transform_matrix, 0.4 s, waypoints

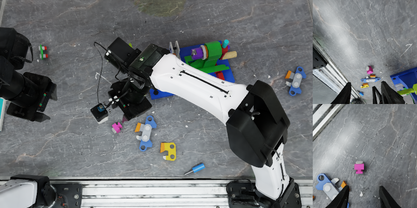R 222 95 92, -26 42 -87, 80 60 5, 47. L 211 264 174, 0 -16 -99, 96 -28 4, 47. Camera 3 6 815, 32 -1 -95, -1 -100 1
right matrix: -0.544 0.799 -0.257 0.222 0.682 0.599 0.419 0.095 0.489 0.053 -0.871 0.092; gripper: 0.047
left matrix: 0.281 0.960 -0.001 0.211 0.948 -0.278 -0.158 0.264 -0.152 0.044 -0.987 0.174; gripper: 0.047

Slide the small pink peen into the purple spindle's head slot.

right matrix: -0.526 0.798 -0.295 0.208 0.686 0.603 0.408 0.101 0.503 0.012 -0.864 0.072
left matrix: 0.282 0.959 -0.004 0.210 0.948 -0.279 -0.152 0.265 -0.147 0.039 -0.988 0.175
